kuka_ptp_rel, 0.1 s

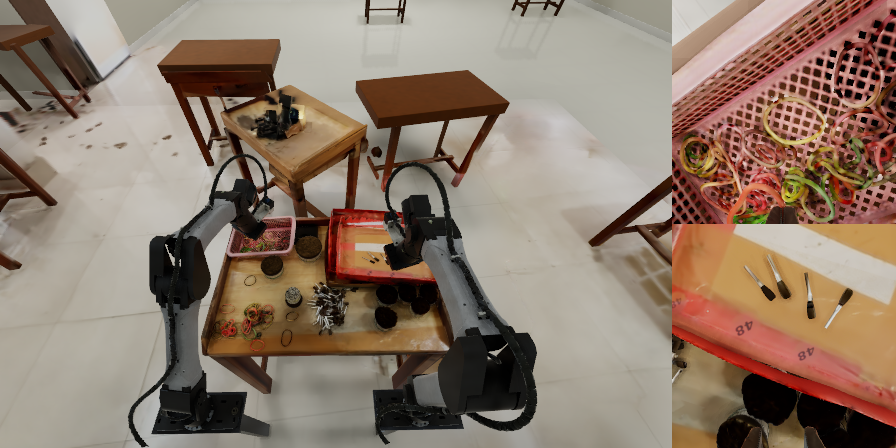R joints 3 83 77 -63 -6 -14, 320 -237 186, 34 12 -93, 31 -95 -1, 22. L joints -7 131 113 -55 1 26, 508 202 68, 28 -6 -96, -53 -84 -10, 3. Camera -81 -69 816, 65 -1 -76, -1 -100 0

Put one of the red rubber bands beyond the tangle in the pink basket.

R: GRIP(22.1)
L: PTP_REL {A1 0.01, A2 0.00, A3 -0.64, A4 0.85, A5 -0.11, A6 -0.33}
L: GRIP(0.0)
